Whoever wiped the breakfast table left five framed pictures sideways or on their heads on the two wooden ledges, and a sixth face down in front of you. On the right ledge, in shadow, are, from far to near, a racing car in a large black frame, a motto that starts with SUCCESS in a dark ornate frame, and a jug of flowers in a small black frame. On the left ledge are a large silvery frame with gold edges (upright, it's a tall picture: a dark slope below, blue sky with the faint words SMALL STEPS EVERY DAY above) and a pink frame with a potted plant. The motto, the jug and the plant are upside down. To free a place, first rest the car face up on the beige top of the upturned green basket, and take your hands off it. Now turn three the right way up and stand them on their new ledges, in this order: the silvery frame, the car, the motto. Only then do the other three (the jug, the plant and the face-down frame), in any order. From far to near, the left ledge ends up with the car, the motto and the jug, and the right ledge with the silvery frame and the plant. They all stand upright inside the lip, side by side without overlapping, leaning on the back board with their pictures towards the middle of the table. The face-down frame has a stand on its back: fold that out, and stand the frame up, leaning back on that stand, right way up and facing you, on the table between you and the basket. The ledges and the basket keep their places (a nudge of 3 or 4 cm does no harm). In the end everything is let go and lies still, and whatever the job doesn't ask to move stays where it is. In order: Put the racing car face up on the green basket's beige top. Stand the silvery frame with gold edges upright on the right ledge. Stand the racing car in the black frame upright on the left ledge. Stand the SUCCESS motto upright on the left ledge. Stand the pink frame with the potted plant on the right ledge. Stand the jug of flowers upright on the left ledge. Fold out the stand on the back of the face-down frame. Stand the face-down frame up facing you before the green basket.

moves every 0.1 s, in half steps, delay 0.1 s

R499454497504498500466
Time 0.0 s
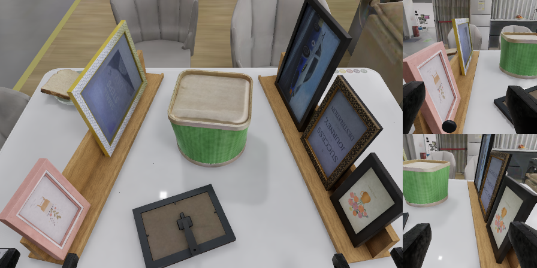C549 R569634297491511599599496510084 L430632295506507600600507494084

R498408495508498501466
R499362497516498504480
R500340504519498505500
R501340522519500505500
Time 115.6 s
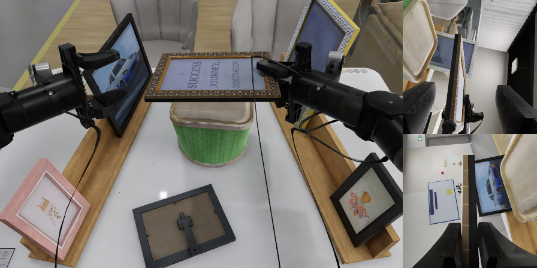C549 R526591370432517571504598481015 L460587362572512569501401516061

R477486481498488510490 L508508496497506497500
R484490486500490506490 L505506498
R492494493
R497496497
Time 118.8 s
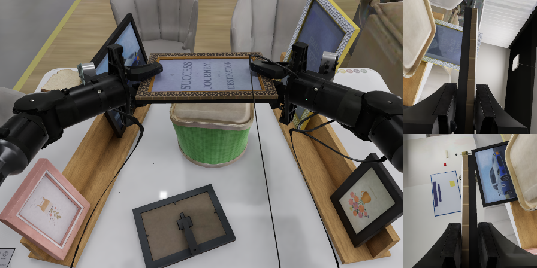C549 R523590368426514566501598480015 L477590366574512566500402518015

L497500501501498503486
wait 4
R502498501500502500537
R500498500500502500537
R502500501501502498528
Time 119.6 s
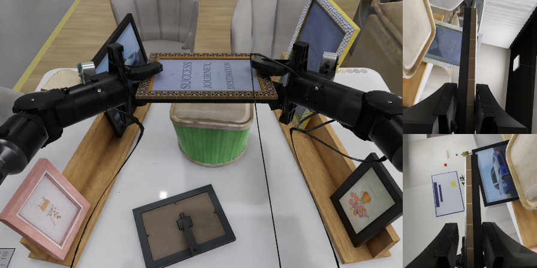C549 R523589368426513567499598479032 L477590366573513567502402518015

R501508503502500494508
R499512502 L501494498
R499512502 L501494498
R499510502 L501494498
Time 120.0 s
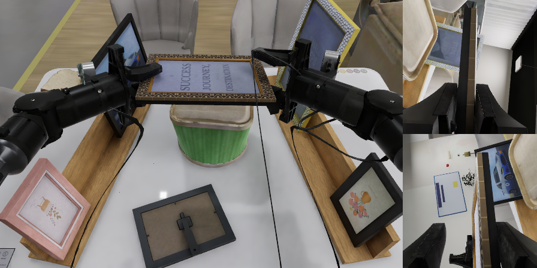C549 R523588367427512567498598480050 L477591366573514567503402517015

R513512499 L501494498
R526514493499498497500 L503494499
R550512484 L503494499
R565510473 L503494499
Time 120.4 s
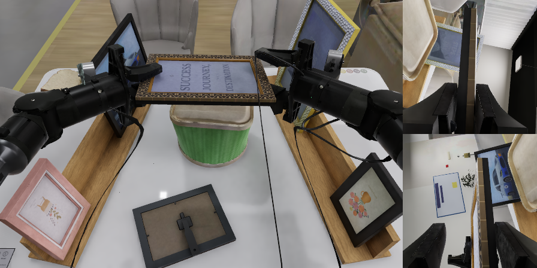C549 R526588367427513568499598481050 L477591366573514567503402517015

R576506468 L490496498502502505490
R578502467498498499500 L480496497505502510490
R556506474 L480496497506502513490
R527510484 L463490497509502521490
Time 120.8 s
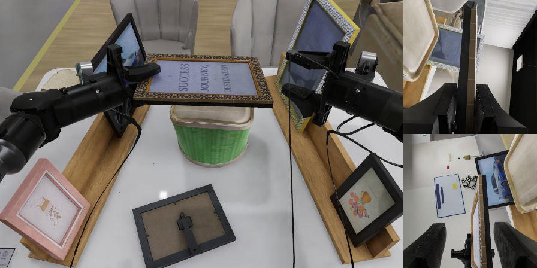C549 R539586364428513568500598482050 L475591366573515567505402517015

R505514491495496502500 L450482497513502528490
R498516495494496504500 L431476496517500536490
R499516497494498504500 L421472494517498540490
R499516497494498504500 L414472496518498543490
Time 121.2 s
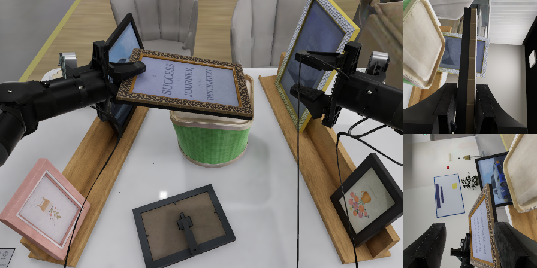C549 R541586362428513568501598483050 L467590366571522567521403510015

R501516498494498504500 L410472497518496545490
R500512500 L434478501514496533490
R500506500 L430480504515494533490
R499504502 L420480509518492539490
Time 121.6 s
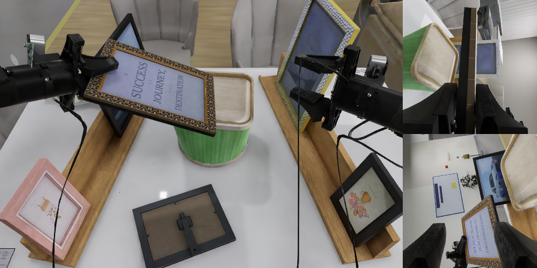C549 R541587362427513567500598481050 L455586364567532567541409502015

R499504502 L435484510514492531490
R501504503 L425492517515492535490
R499504502 L416498520513492539490
L410506524514494548490
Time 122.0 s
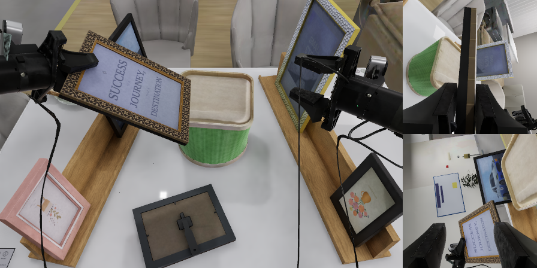C549 R541587362427513567500598481050 L445584364562539568557418495015

L404514529515492552490
L414526532513494552490
L424536534510496553490
L433546537509498552490
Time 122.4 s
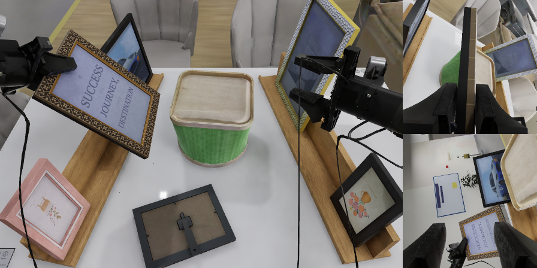C549 R541588362427513567499598480050 L434586365553551568576436490015

L441550538509500552490
L449554541509502552490
L455556541509502550490
L465556543508502548490
